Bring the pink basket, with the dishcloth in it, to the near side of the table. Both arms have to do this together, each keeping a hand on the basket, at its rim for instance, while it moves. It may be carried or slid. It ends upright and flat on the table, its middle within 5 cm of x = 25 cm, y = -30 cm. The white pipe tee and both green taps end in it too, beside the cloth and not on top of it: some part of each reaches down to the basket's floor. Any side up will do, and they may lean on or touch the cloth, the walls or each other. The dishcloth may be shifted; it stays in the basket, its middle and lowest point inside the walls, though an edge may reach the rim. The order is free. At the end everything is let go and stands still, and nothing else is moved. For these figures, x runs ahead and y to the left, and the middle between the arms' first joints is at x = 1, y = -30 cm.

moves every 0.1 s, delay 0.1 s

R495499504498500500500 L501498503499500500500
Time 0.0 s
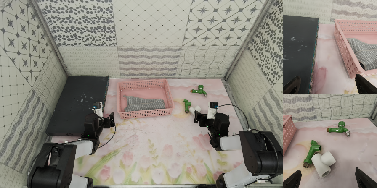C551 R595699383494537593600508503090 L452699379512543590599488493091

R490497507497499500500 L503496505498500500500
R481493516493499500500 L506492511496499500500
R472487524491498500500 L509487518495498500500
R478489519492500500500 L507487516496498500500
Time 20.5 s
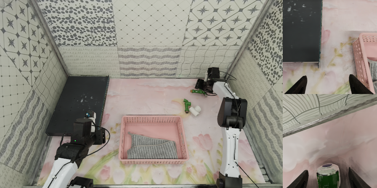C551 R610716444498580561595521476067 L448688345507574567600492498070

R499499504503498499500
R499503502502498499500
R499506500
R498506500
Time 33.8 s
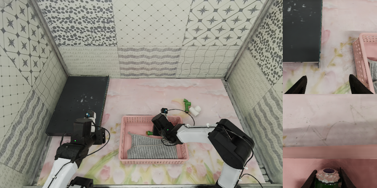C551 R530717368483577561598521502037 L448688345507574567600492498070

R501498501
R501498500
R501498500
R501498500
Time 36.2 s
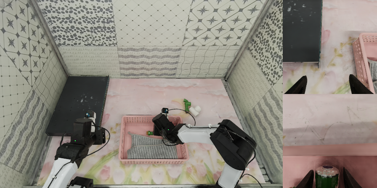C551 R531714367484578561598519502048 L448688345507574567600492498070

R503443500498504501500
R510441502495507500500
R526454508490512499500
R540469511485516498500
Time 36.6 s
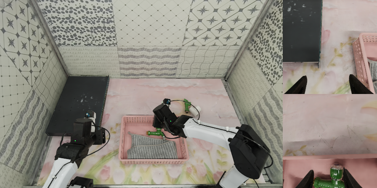C551 R530694370482575563597524498048 L448688345507574567600492498070

R550489512482517497500
R548501509481516498500
R540510506482514499500
R537515506482513499500
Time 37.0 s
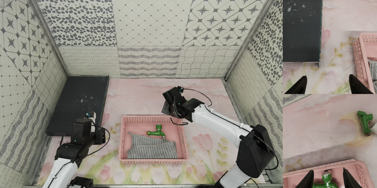C551 R545684377494581558594524477048 L448688345507574567600492498070

R536517508483512500500
R537515510484513501500
R538516512484513501500
R536517512484513502500
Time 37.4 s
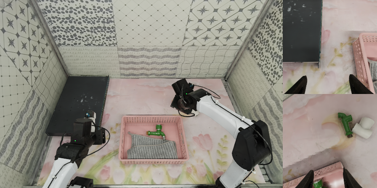C551 R559685382502588548589520460048 L448688345507574567600492498070

R535519511484513502500
R534524509484513502505
R533527509484513502505
R531529509485513503500
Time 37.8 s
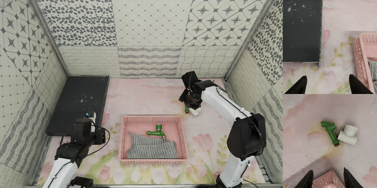C551 R574688388508593536580516442053 L448688345507574567600492498070

R531532509485514503506
R530533509485514503506
R528532509486513503500
R519527504488510503500
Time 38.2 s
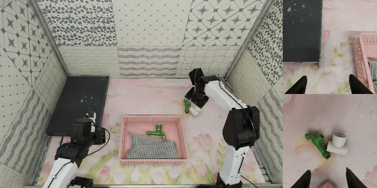C551 R584694393511596526571511430058 L448688345507574567600492498070

R515525501489508502505
R512522500489507502505
R511521502490507502500
R512522500490506502500
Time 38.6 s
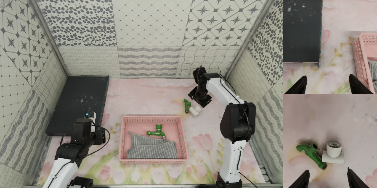C551 R591698396512598519564507423063 L448688345507574567600492498070

R510522497491506502500
R507520496491504502500
R505518497492504502500
R505518498492504502500
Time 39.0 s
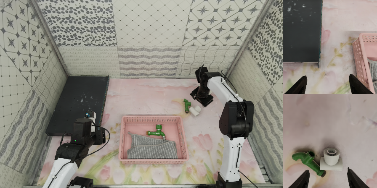C551 R594701397512598515560505420063 L448688345507574567600492498070

R506518497492504502500
R506519497492504502500
R503518495493503502500
R501516495493501502500
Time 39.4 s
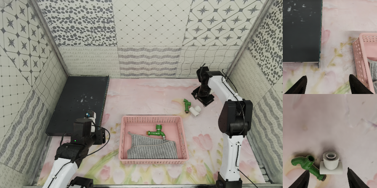C551 R596702398512598513557504418063 L448688345507574567600492498070

R499515494494501502500
R498514494494500501500
R499515494494500501500
R499515495494500501500
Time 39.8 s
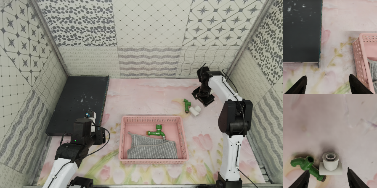C551 R596702398512599512557503418063 L448688345507574567600492498070

R499513495495500501500
R499508497497500501500
R500501498
hold
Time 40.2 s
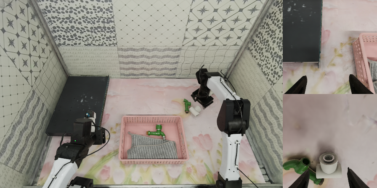C551 R596706397511599508557500418063 L448688345507574567600492498070

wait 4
R499507500500499500500
R499515500500497500500
R499522500500497500500
R499523501
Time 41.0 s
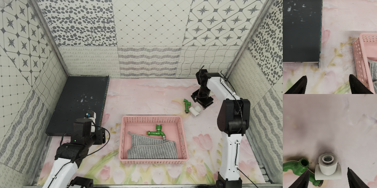C551 R596708396510599507557500418063 L448688345507574567600492498070

R499519504502497500500
R499516505502497500500
R499515504501497500500
R499514503
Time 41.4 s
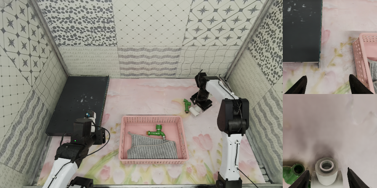C551 R596713396510599507557500418063 L448688345507574567600492498070

R499516502
R499518500
R499518500
R499514500
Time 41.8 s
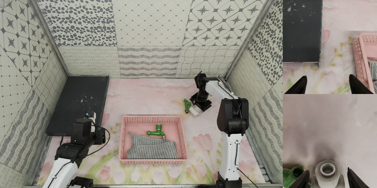C551 R596715396510599508558500418063 L448688345507574567600492498070

R499511500
R499509500
R499509499
R499508499
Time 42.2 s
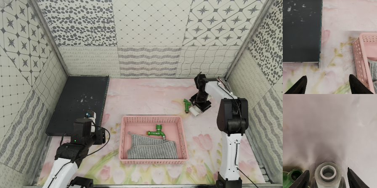C551 R596716396510599508558501418063 L448688345507574567600492498070

R499508499
R499507499
R499505499
R499503499
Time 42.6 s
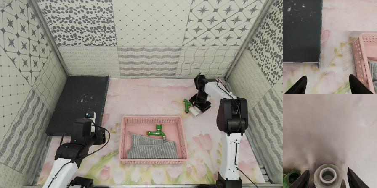C551 R596718396510599507559500419063 L448688345507574567600492498070

hold
hold
hold
hold
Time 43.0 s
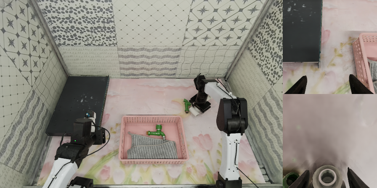C551 R596718396510599507559500419063 L448688345507574567600492498070

R500499500500500500460
R500499500500500500460
R500499500500500500460
R500499500500500500460
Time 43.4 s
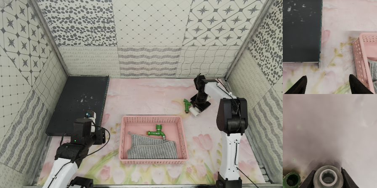C551 R596718396510599507559500419042 L448688345507574567600492498070

R500499500501500500460
R500499501501500500460
R500493500
R500486498
R498469495
R496452493
R494436490
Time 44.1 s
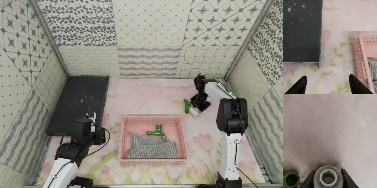C551 R596718395510599505559498419042 L448688345507574567600492498070

R492424490504500500490
R492430489504500500490
R493443488
R496463489
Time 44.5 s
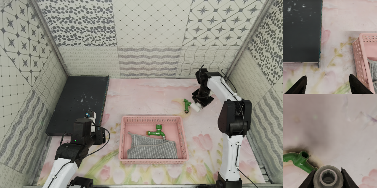C551 R594702394510599507560500420042 L448688345507574567600492498070

R498477491
R499481495
R499481498503502500490
R498481500504502500490
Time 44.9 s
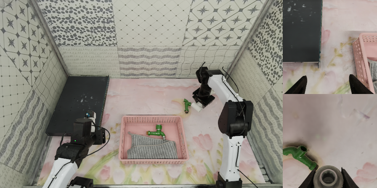C551 R594699391510599504560497420042 L448688345507574567600492498070

R498481501504502500490
R498482502504502500490
R499484502504501500490
R500491501
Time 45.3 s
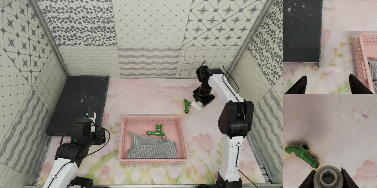C551 R593696392510599506559499420042 L448688345507574567600492498070

R501498499
R501503500
R501505500
R501505500
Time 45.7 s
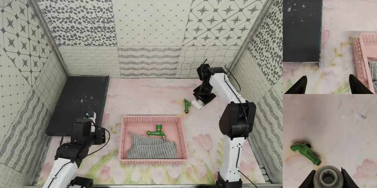C551 R593694392510599508559501419042 L448688345507574567600492498070

R501504500
R501504500
R501504500
R501504500
R501504500
R501504500
R501504500
R501504500
R501504500
R501504500
R501503499
R500503500
R500502500
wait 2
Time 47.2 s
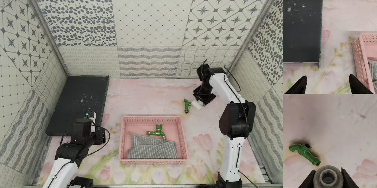C551 R593694391510599507559500419042 L448688345507574567600492498070

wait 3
R495498497501500499490
R490497493502500498490
R479493485504499496490
R468484479507499494490
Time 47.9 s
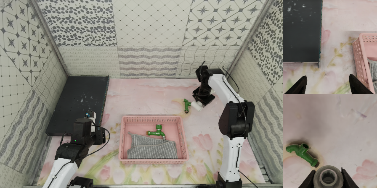C551 R592698389513599504560496420042 L448688345507574567600492498070

R472475484510499495490
R472469486513500495490
R474471485513502494490
R473475479511502493490
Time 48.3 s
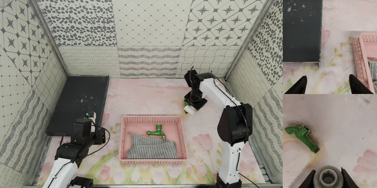C551 R581695383517598510563497423042 L448688345507574567600492498070

R479479485509502495490
R477479484510502495490
R477479482510503494490
R474478476510503492490
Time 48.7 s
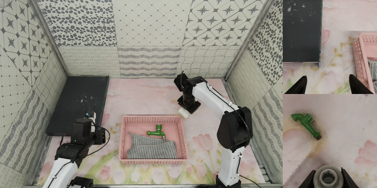C551 R572692378523596516565497424042 L448688345507574567600492498070

R479479481509502495490
R480482479509502494490
R481485477509503493490
R477486473510503492490
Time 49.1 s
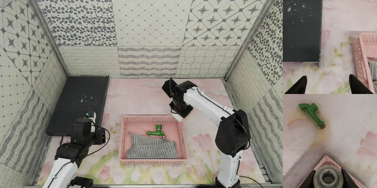C551 R562690372529593523566498425042 L448688345507574567600492498070

R483487479508503494490
R486496480508503494490
R489505482508504494490
R491508484507503494490
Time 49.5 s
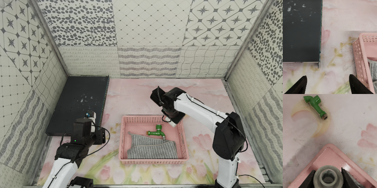C551 R553690364536589529566498425042 L448688345507574567600492498070

R490517489507502496490
R494527495506502497490
R499533498505503497490
R501532502504502498490
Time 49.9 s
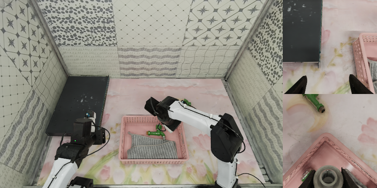C551 R550697360538587532567498426042 L448688345507574567600492498070

R501525505505502499490
R500519506505501500490
R501515505504501500490
R502513504503501500490
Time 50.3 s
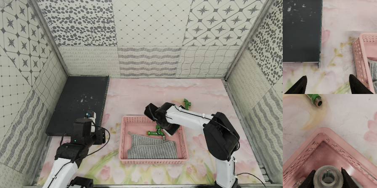C551 R550707361539586533566498425042 L448688345507574567600492498070

R503510503
R503508503
R504508502
R504508501
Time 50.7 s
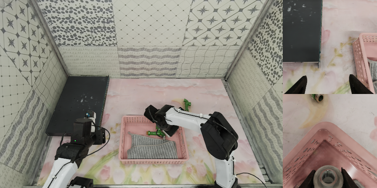C551 R549710361538586534566500425042 L448688345507574567600492498070

R505509501
R505506501
R505503500
R505501500
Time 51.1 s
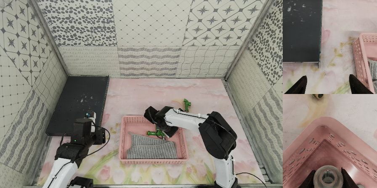C551 R549713361538586534566500425042 L448688345507574567600492498070

R505500500
R505500500
R505500499
R505499499
R504499500
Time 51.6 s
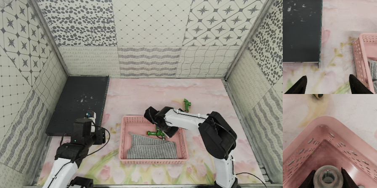C551 R550713361539586534566500425042 L448688345507574567600492498070

R503499500
R503499500
R502499499
hold
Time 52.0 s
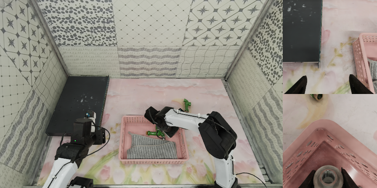C551 R550713361540585535566500425042 L448688345507574567600492498070

hold
hold
R500499499500500500514
R500499500500500500512
R500499500500500500511
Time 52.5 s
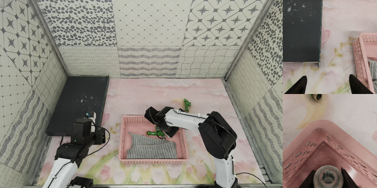C551 R551713361540585534566499425048 L448688345507574567600492498070

hold
hold
hold
R498494500
R497488499
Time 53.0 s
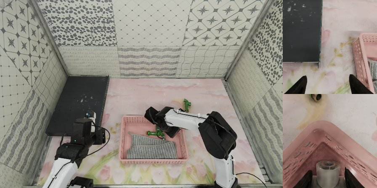C551 R551713361540585534566499425053 L448688345507574567600492498070

R495473499
R492459500
R494446503502498502500
R498438504502496502500
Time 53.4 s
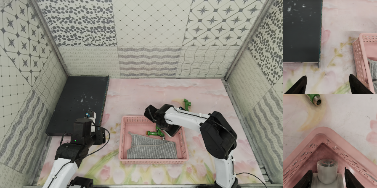C551 R551707361542585533565497424053 L448688345507574567600492498070

R507442509501491502500
R515450516500487501500
R523467525499482499500
R525480533500479499500
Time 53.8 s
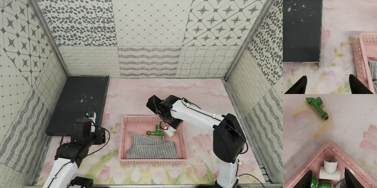C551 R553692365538585537570500429053 L448688345507574567600492498070

R516489530500480501500
R511498531501478502500
R508504535501476503500
R504505532502478505500
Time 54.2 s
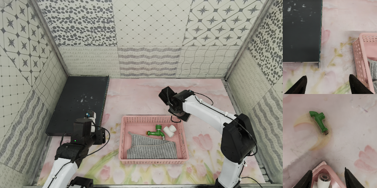C551 R563690373535585539580494440053 L448688345507574567600492498070

R505507536503477506500
R503508538504476506500
R500507537505477507500
R501508539506476507500
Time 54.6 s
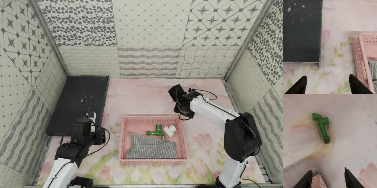C551 R570697381528587541589492455053 L448688345507574567600492498070

R500508540506476507500
R499509538506477506500
R494505531506482505500
R491508527505483505500
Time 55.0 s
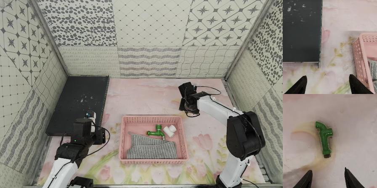C551 R576700391518587546596495471053 L448688345507574567600492498070

R491509524504484505500
R493509524504486505500
R495508522504488505500
R494506520504489504500
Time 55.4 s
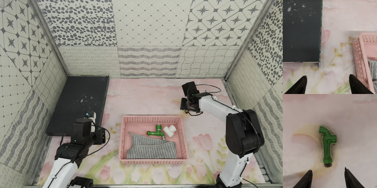C551 R577704395513587547598496481053 L448688345507574567600492498070

R492505518504490505500
R492504518504490505500
R493504518504491505500
R494504518504491504500
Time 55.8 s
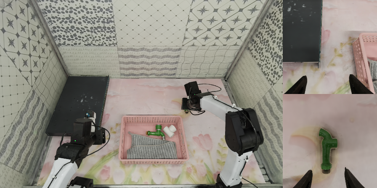C551 R578706397509588547599496487053 L448688345507574567600492498070

R492502516504493504500
R490499515505494504500
R489496514505495505500
R489495514505496505500
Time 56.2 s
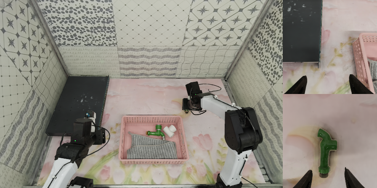C551 R579707398508588547599496490053 L448688345507574567600492498070

R489496513505496505500
R490496513505496505500
R491495512505497504500
R494496509504498503500
